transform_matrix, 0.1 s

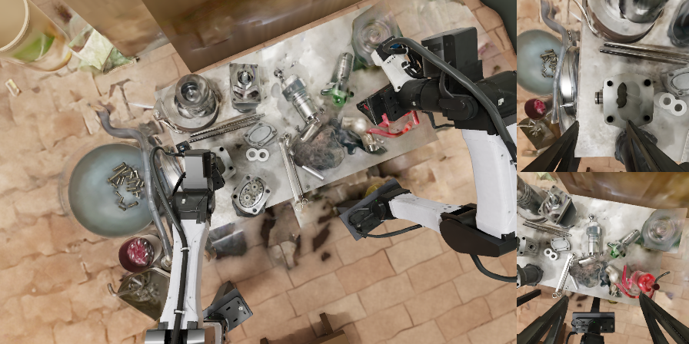R 279 -354 306, 48 0 -88, 1 -100 0, 92. L 385 92 117, 40 -7 -92, -15 -99 1, 61. Camera 216 14 894, 11 -8 -99, -56 -83 0
right matrix: 0.875 0.008 0.484 0.279 0.006 -1.000 0.005 -0.354 0.484 -0.001 -0.875 0.306; gripper: 0.092
left matrix: 0.906 -0.146 0.396 0.385 -0.131 -0.989 -0.066 0.092 0.402 0.008 -0.916 0.117; gripper: 0.061

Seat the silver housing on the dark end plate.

left matrix: 0.892 -0.122 0.434 0.399 -0.105 -0.993 -0.062 0.077 0.439 0.010 -0.899 0.111
